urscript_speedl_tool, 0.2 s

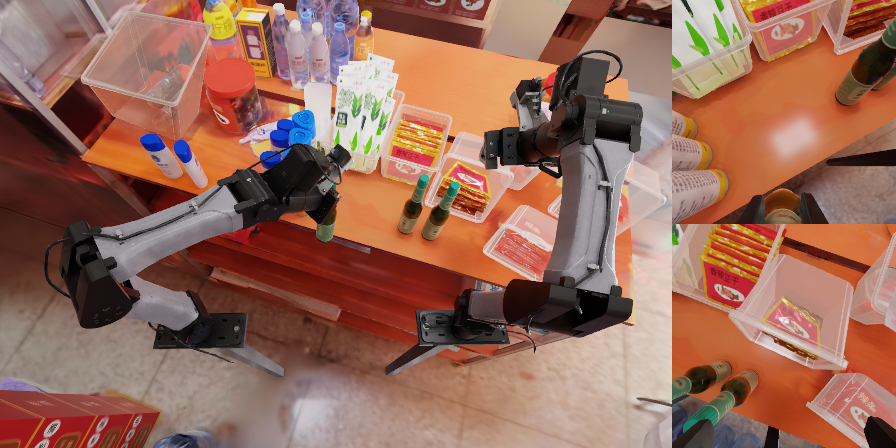R 336 553 436, -2 87 49, 100 0 4, 92. L -8 652 403, 49 73 48, 70 1 -72, 24. Camera 859, 0 89 45, 100 0 0

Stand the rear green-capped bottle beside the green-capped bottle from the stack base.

speedl(in_tool([0.000, 0.000, 0.000, 0.00, 0.00, 0.00]), a=5) # right
rq_move(0) # right
speedl(in_tool([0.070, 0.070, 0.091, -0.17, 0.02, 0.13]), a=5) # left
rq_move(204) # left
